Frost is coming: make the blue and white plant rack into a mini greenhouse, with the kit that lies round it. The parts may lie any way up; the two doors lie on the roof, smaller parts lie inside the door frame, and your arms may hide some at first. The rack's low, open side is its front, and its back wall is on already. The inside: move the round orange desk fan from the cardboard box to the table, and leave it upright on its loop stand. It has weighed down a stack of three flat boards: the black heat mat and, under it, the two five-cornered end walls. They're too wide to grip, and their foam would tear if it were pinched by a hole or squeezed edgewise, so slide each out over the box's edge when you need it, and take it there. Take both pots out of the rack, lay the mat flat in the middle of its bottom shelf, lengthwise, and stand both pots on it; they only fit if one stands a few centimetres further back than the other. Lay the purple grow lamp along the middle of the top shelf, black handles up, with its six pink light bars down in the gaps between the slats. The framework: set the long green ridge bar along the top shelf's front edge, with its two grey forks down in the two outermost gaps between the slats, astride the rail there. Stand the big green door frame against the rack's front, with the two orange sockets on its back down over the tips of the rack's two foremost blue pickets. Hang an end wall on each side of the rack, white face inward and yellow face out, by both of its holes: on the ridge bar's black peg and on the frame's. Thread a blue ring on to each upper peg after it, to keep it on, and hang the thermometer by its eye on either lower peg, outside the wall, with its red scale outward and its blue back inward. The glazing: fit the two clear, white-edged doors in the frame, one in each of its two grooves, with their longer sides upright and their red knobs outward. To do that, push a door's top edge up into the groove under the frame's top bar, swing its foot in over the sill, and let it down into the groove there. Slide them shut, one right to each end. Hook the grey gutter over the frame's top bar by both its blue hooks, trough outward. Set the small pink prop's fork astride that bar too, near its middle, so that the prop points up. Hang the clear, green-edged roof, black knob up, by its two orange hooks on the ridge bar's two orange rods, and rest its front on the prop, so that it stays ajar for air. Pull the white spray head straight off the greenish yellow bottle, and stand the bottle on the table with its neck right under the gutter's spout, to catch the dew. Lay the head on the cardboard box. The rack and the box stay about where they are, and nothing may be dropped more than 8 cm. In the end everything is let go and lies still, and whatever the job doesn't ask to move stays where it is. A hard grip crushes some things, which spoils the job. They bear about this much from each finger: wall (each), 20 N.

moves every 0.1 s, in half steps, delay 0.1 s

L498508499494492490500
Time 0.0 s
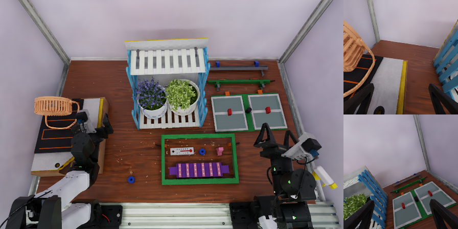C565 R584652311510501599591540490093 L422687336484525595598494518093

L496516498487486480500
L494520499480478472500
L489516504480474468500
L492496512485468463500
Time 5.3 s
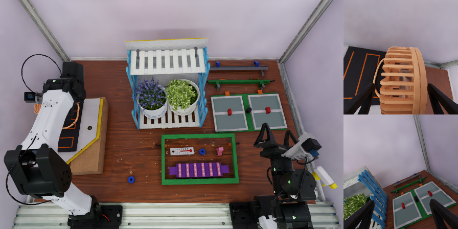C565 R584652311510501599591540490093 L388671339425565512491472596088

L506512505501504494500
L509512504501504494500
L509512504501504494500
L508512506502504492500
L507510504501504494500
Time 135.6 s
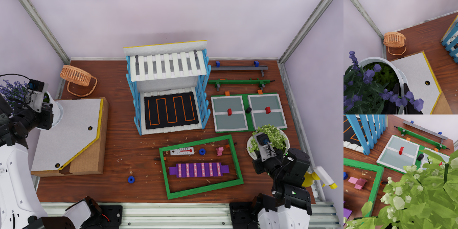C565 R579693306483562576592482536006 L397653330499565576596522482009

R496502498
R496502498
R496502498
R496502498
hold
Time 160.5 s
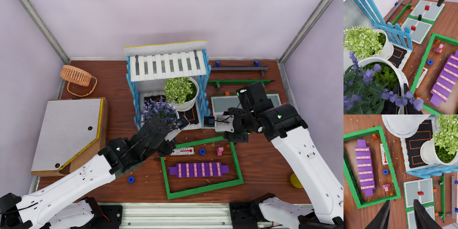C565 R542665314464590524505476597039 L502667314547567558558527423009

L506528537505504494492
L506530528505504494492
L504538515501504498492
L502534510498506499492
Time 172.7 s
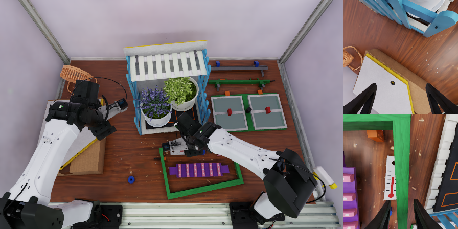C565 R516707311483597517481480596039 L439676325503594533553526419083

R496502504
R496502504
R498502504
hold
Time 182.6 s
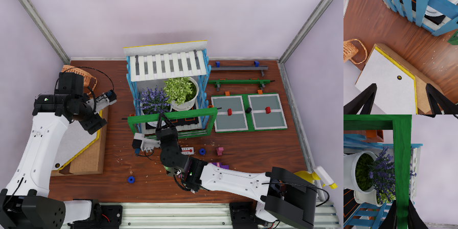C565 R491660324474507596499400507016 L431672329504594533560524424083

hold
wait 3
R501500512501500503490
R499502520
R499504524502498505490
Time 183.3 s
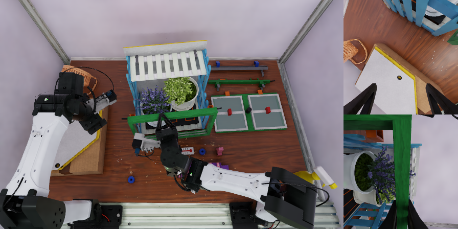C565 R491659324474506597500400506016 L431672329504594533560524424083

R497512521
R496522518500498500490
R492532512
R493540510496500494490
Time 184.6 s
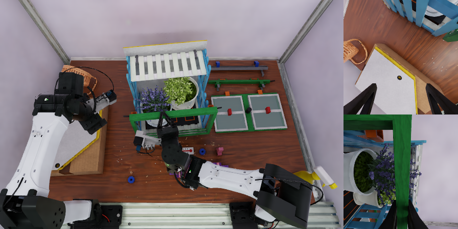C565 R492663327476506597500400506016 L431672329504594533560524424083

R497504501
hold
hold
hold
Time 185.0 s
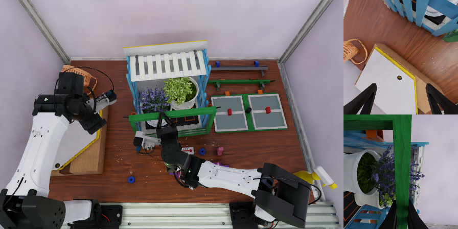C565 R491664327475506597499400506016 L431672329504594533560524424083

hold
R500504500
R500508500501500503490
R499512497
R499516497
R499516497
R499514497500500500490
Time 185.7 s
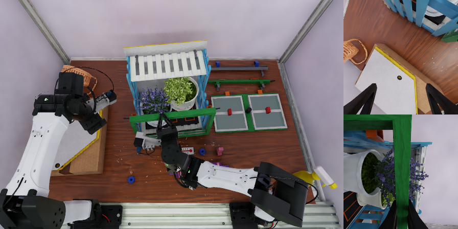C565 R491666327475506597499400506016 L431672329504594533560524424083

R499508497
R499502497
hold
hold
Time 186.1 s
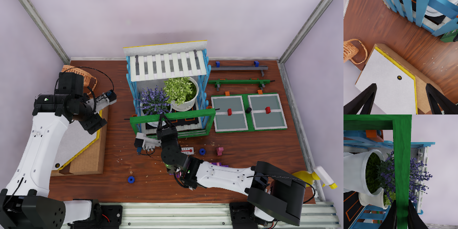C565 R491668327475507597499400507016 L431672329504594533560524424083

hold
hold
R500496496506500505490
R500494496513500509490
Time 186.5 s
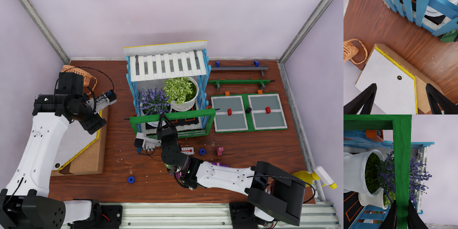C565 R491668327475506597500400506016 L431672329504594533560524424083

R500500496513500506490
R499504497510500503490
R500500496507500499490
R500500496
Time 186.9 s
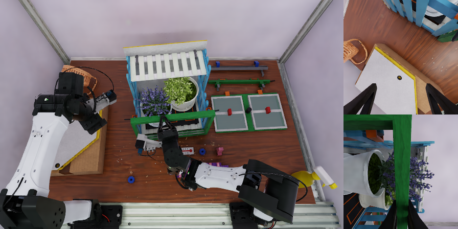C565 R492670327474502597502400502016 L431672329504594533560524424083

R498508495504500497490
R497512496
R499510497
R501508498
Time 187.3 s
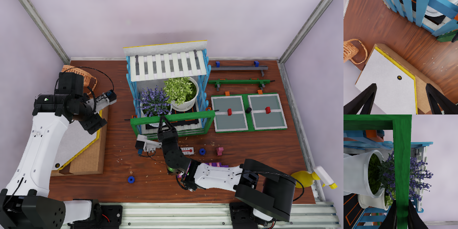C565 R491670327474500597502400500016 L431672329504594533560524424083

R501506498
R501508498
R501508498
R501508498
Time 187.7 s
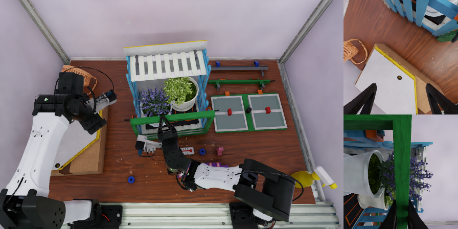C565 R491670327474499597502400500016 L431672329504594533560524424083

R500508500
R500506500
R500506500
R502506501
R502506501
R502506501
R502506501
R502506501
R502506501
R502504501
R502506501
R502506501
R502504501
R502504501
R502504501
R500504500
R500504500
R500504500
R502504501
R502504501499502497527
R500504500499502497527
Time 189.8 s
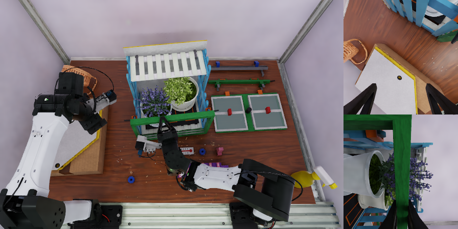C565 R491670326474500597502400500018 L431672329504594533560524424083

R500502500499500497522
R496490498
R495484497505496498500
R495482497505496498500
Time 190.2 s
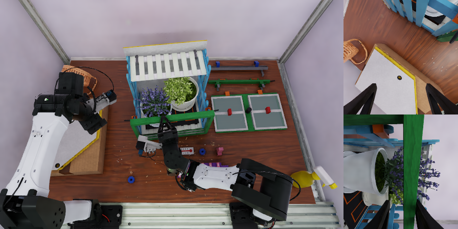C565 R492673327476502597501400502041 L431672329504594533560524424083

R495482497504496500500
R495482497
R496484498
R496484498
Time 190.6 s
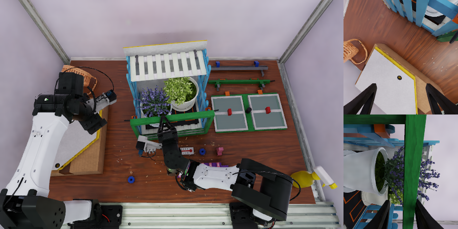C565 R492673327476502597499400502041 L431672329504594533560524424083

R498486499
R498488499
R500490500
R500494500
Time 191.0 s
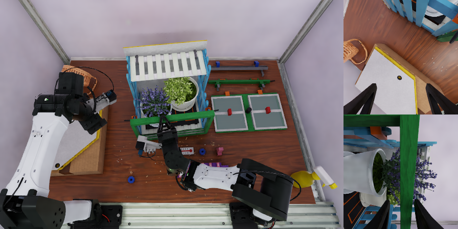C565 R492672327475501597500400501041 L431672329504594533560524424083

hold
hold
hold
R511508474497502501500
R522514446494506499500
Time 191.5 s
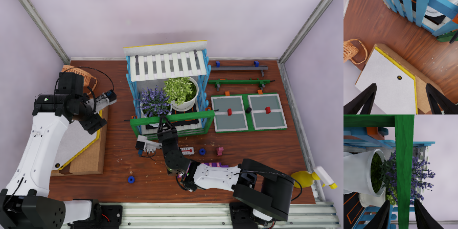C565 R492671326475500597501400500041 L431672329504594533560524424083

R525516445493506501500
R514518449483498507500
R505528453474490512500
R504530464463486515500
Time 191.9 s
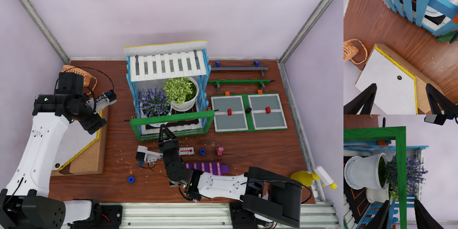C565 R492671317471503596504400504041 L431672329504594533560524424083

R500532473459484520500
R502532483454486522500
R504532487450486520500
R507528486449490522495
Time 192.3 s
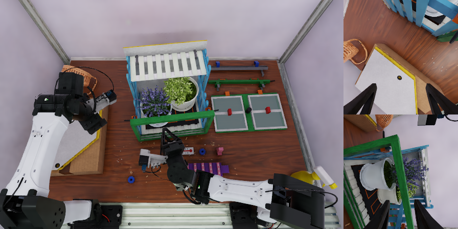C565 R493670312462514592516404521041 L431672329504594533560524424083

R511516487448492524495
R512512488446494524500
R515514487446496523500
R518512486445496522500
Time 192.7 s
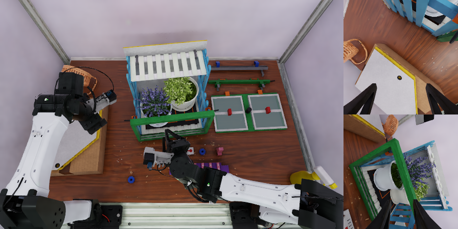C565 R494669311455528585528414543037 L431672329504594533560524424083

R520514486444498519500
R524512487444498519500
R524510487444500519500
R527510486442502518500
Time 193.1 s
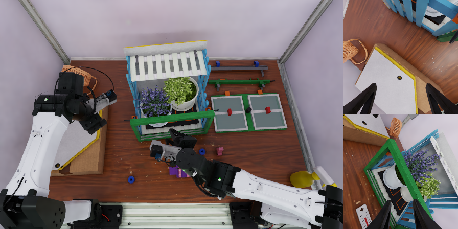C565 R498668310449541576537431562037 L431672329504594533560524424083

R527510486442502518500
R530508488442504518500
R533508487442506518500
R533508487442508518500
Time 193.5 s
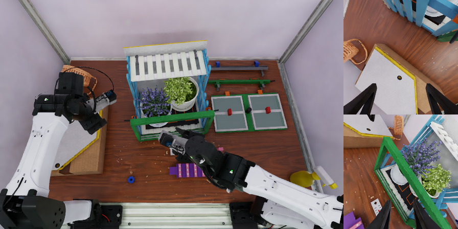C565 R503666310445552565545453576037 L431672329504594533560524424083

R533508487444508519500
R533508487444510519500
R533508487445510517500
R533504487445512517500
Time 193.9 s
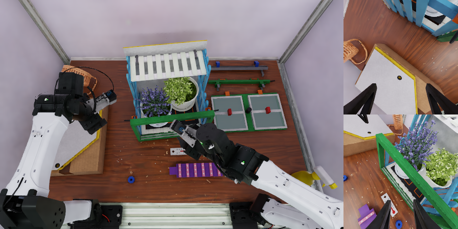C565 R509666311443561555554478581037 L431672329504594533560524424083

R533504487445512517500
R533504487445514517500
R531504486444514519500
R529504486444516519500
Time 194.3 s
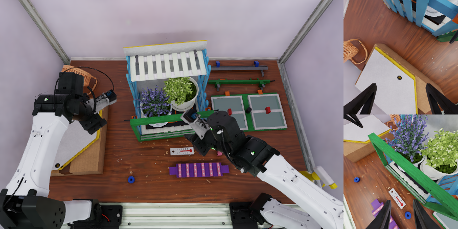C565 R514665312441567545562502579037 L431672329504594533560524424083

R529506486445516517500
R528508485445516517500 L501502494
R527510486445516517500 L501504489496498500500
R526512488443516516500 L513504469487498500500
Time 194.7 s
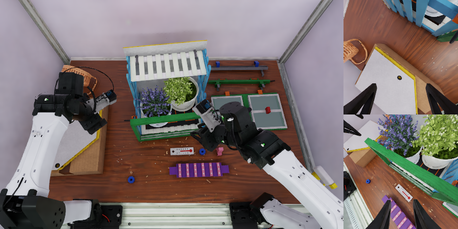C565 R520664312437569536568526569037 L431672329504594533560524424083

R524512487443518516500 L524506447477500502500
R520512487447516516500 L542500429471502504500
R516510486453514515500 L555492420469504505500
R515508487455512514500 L560488414469504505500
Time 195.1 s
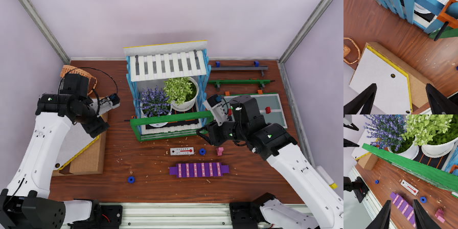C565 R525664312434570528571545554037 L435672323504597525558518421083

R507506490466508510500 L535490433475500505500
R509506491466508510500 L535488435479500505500
R509506491463510511500 L542484434482504505500
R513504495462512510500 L552480434485506504500
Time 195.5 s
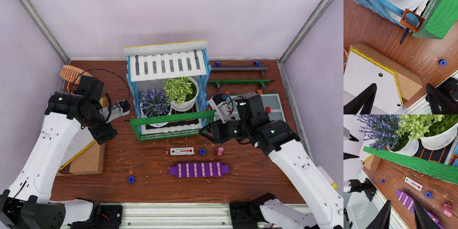C565 R527664312431569523571556543037 L444671315504599516554511417083

R513504495461512512500 L564480433489510499500
R512504493460512514500 L563482435492508498500
R513504491460512514500 L565484436496508496500
R512504493460514514500 L570492439495510497500
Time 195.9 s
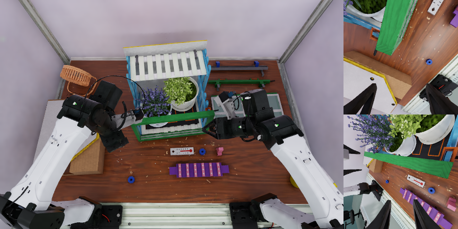C565 R530664313429568519570565530037 L455668308506599512547508412083

R512502493460514514500 L572502444493512496500
R512502495459514515500 L575510448490514497500
R512502495457512515500 L574520454487514500500
R511502496457512515500 L578530458484514505500
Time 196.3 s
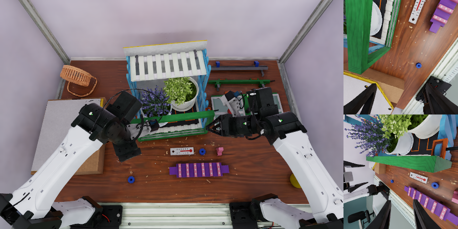C565 R532664314426566515567572514037 L467668300509599510537506407083

R510500494459512515500 L580536464483516507500
R510500494458514517500 L581536471485516508500
R512498495458514517500 L579534475489514508500
R511500496458512517500 L577532480492512507500
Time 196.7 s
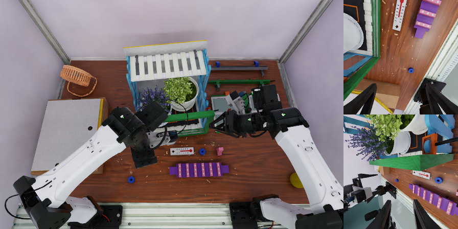C565 R535664315423563512563578499037 L480674295505600502526501403083

R505500494464508514500 L554524485495508506500
R502500492470506512500 L544520488496506504500
R502498492472506511500 L536518491497504505500
R503498495472506511500 L537518489497504505500
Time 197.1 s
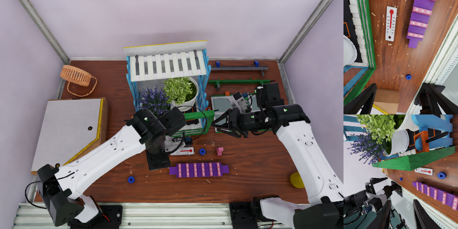C565 R536664316420560509559580487037 L490678294503600500520499402083

R504500497473506509500 L534520490497504505500
R502500496476504508500 L527516491497502505500
R501500494478504509500 L520512492
R501500494479504507500 L517510493
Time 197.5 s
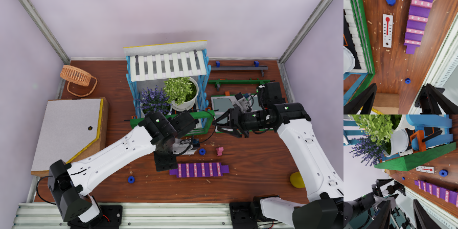C565 R537664316419558508556581481037 L495680293502600499517498401083

R501500494479504507500 L515512492498502504500
R501502494479502507500 L517512493
R502502496479502507500 L518514491497502505500
R500502496481502506500 L513510491497502505500
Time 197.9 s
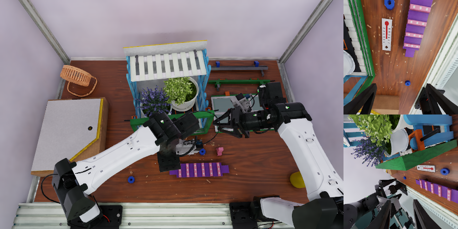C565 R537664316418557508554581477037 L498681293502600499516498401083

R500500496484502505500 L506508492
R499500493484500505500 L502506492
R499500493485500504500 L499504493
R498500495487500503500 L499504493
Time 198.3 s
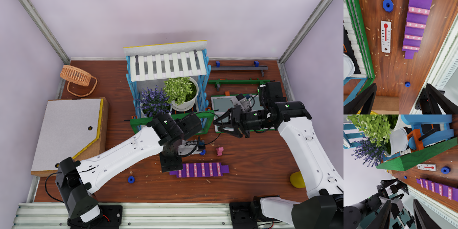C565 R538664316418556506553581474037 L499682293502600499515498401083

R500502496492500503500 L499504493
L497504492
L496504494
L494502495
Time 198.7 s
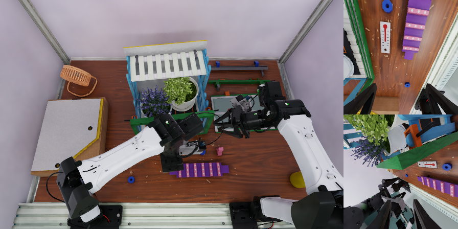C565 R538664316417555504552580470037 L500682293502600498515498401083

L495500497
L496500498
hold
R504500504494504504500 L525514499502504501500
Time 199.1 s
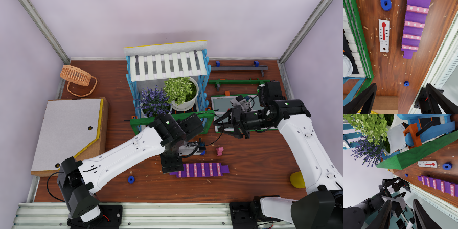C565 R538664315417555504552580470037 L499682292500600497515497401083

R508500506486508506500 L553526497504506502500
R512500508478512509500 L576538495504508500500
R507498504480510508500 L561532499504506497500
R507496504479510510500 L562528501505504494500
